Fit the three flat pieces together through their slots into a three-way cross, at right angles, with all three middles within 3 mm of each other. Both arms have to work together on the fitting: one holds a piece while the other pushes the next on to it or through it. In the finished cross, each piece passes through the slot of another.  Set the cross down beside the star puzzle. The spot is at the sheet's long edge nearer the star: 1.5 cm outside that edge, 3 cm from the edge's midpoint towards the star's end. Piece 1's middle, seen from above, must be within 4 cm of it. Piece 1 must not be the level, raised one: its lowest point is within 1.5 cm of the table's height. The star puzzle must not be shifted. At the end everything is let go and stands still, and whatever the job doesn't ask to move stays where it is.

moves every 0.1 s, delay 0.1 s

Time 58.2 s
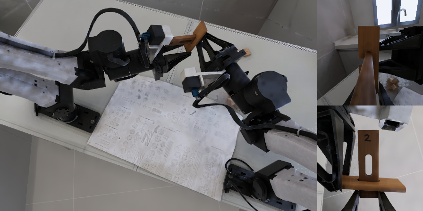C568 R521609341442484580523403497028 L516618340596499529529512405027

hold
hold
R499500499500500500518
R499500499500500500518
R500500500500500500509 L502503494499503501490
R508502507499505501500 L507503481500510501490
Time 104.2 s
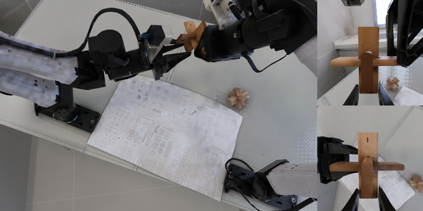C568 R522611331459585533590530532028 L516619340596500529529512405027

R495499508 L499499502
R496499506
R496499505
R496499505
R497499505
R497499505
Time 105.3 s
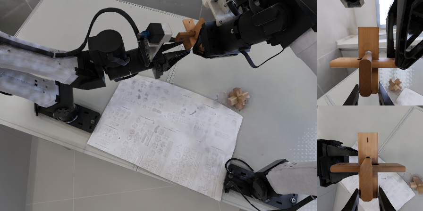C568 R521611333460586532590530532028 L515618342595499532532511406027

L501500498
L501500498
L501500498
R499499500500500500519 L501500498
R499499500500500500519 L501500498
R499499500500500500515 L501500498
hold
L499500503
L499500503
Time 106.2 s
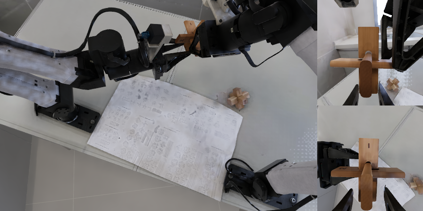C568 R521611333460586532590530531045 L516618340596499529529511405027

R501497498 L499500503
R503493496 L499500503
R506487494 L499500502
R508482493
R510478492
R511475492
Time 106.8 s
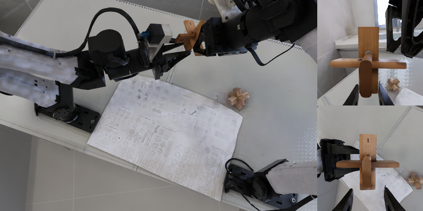C568 R524605330461586532591530530045 L516618341595499530530511405027

R520478488 L499504499498499502490
R527480486502498501500 L499508497496499503490
R522486486501497501500 L499508497496500502490
R522489483503495503500 L499513494492500503490
R525496480503495504500 L498521491488500506490
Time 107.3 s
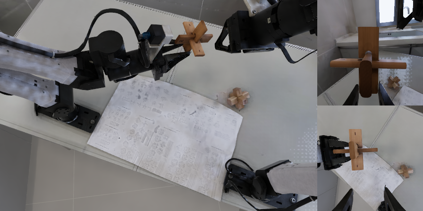C568 R535599328464587533592528527045 L515620341595502531531509405027

R524503479502495503500 L497529488482499509490
R516509479500494502500 L496531487479498509490
R505510485499493502500 L496530487477497508490
R499509489498494502500 L496527488476496508490
R496506492498495502500 L497524489475495508490
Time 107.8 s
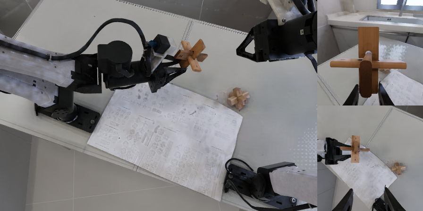C568 R543599323462585536591528529045 L513636335592528529532493406027

R496505492498496502500 L500518489475495506490
R496505492498497502500 L502512489475495505490
R497505492498497502500 L502514489475496507490
R497503494498498502500 L503517488474497508490
R498501496 L504516486474498508490
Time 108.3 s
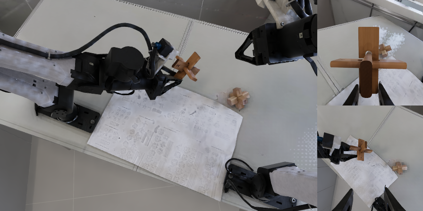C568 R542600322460585534590530531045 L511646331583551523542470415027

R499501498 L504515486473498508490
L504514487473498508490
L505513489473498508490
L505512489473498509490
L505511489473498510490
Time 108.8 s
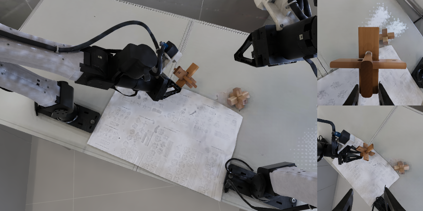C568 R542601321459585533590531531045 L511653328574566510551454427027

L505509489473499509490
L505508490473499509490
L505507490473499510490
L505505490473499510490
L506503491474499509490
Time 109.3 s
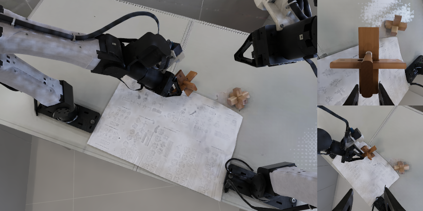C568 R542601321459585533590531531045 L511658326562578489564442449027

L506502492473499509490
L506502492473499510490
L506500493473500510490
L506499493473500509490
L507497495475499507490
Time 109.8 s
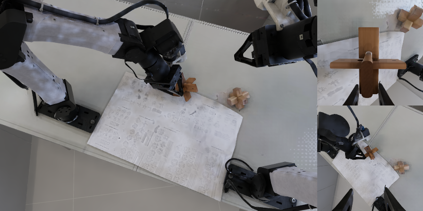C568 R542601321459585533590531531045 L512659326550581469574441467027

L506496495477499507490
L506496495480500506490
L506496496482500504490
L507500498487500502490
L507504501491500501490
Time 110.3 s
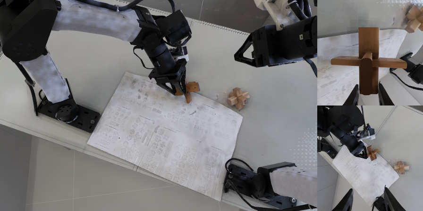C568 R542601321459585533590531531045 L514659327544577454580443481027

L505504500493501500490
L505504502495501500490
L506503503496501500490
L507504504496501499490
L505503502496501499490
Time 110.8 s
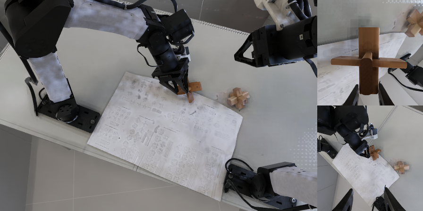C568 R542601321459585533590531531045 L516661328544576452580443483027

L505503502496501499490
L507502503497501499490
L508503505497501499490
L506502503497501499490
L504501501497501499490
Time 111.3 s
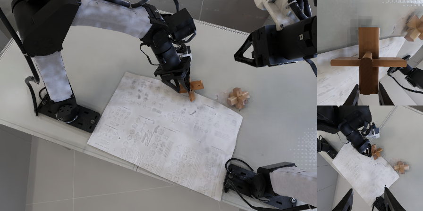C568 R542601321459585533590531531045 L517662330544576452581443483027

L503500499497502499490
L502500499497502499490
L502501498497501499490
L500501498497501500490
L500501498
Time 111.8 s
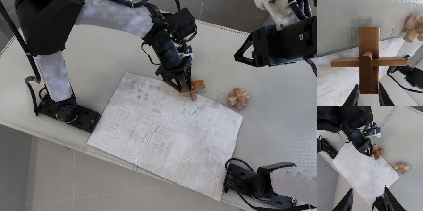C568 R542601321459585533590531531045 L518662330544575451580442483027

hold
hold
hold
hold
hold
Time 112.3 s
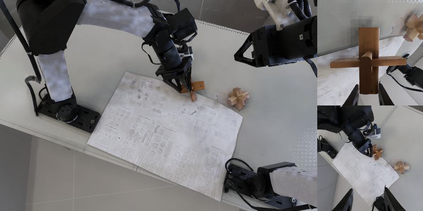C568 R542601321459585533590531531045 L518662330544574449580442484027

hold
L501501502
L502501503
L502502504
L502502503
L501501502
hold
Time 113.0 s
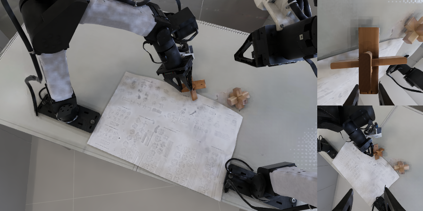C568 R542601321459585533590531531045 L519663331544574450580442484027

hold
hold
L500500500500500500514
L500500500500500500505
hold
hold
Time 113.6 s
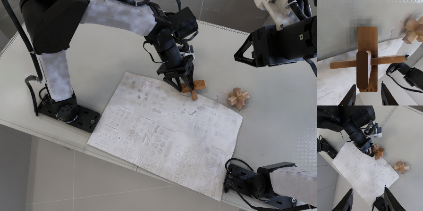C568 R542601321459585533590531531045 L519662331544574449580442484032

hold
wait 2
L500501500500500500509
L500501500500500500509
L500501500500500500505
hold
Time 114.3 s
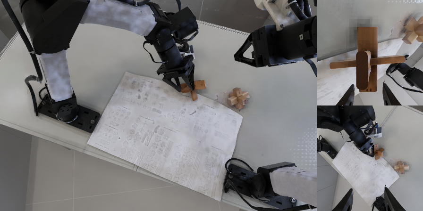C568 R542601321459585533590531531045 L519662331544574449580442484040

hold
hold
L500501500500500500506
L500500500500500500506
hold
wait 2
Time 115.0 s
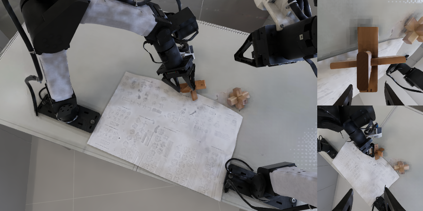C568 R542601321459585533590531531045 L519663331544574449580442484046

hold
L497495503
L494491506
L491482511
L492473513
L493463515502501496510
L493455515503501494510
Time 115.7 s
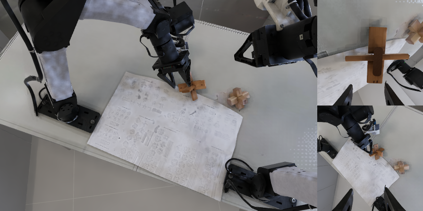C568 R542601321459585533590531531045 L514659335541575448583446487051

L495456512504502493514
L496461509504502493510
L498474504503502494500
L499483502503501496500
L500487500502501496500
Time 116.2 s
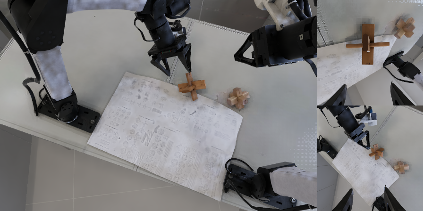C568 R542601321459585533590531531045 L512650339543574449581443485064

L501487499502501497500
L501487499502501497500
L501487499502500497500
L500490499502500497500
L500493499
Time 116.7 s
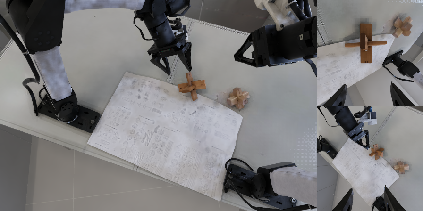C568 R542601321459585533590531531045 L512647339544574450580442484064

L499498499
hold
hold
hold
hold
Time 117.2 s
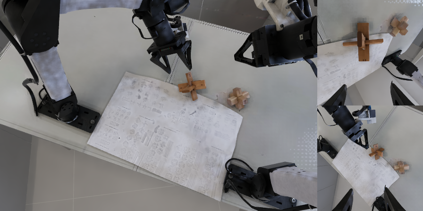C568 R542601321459585533590531531045 L512646339545574450579441484064

hold
hold
hold
hold
hold
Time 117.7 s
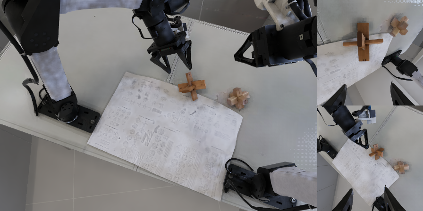C568 R542601321459585533590531531045 L512646339545574450579441484064

hold
hold
hold
hold
hold
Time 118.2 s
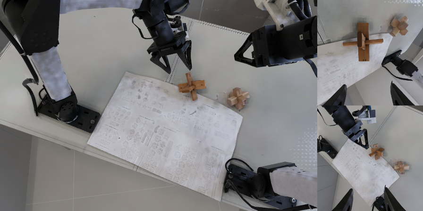C568 R542601321459585533590531531045 L512646339545574450579441484064

done
